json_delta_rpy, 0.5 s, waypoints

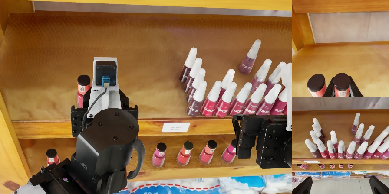R 276 -270 307, 84 2 -54, 1 -100 -1, 95. L 381 -17 272, 100 1 -8, 1 -100 -2, 21. Camera 0 -7 704, 63 -15 -77, -10 -99 11

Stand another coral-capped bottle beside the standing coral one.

{"right": {"position": {"x": 0.0, "y": 0.1, "z": 0.1}}, "left": {"position": {"x": 0.0, "y": 0.7, "z": -1.5}, "grip": 0.38}}
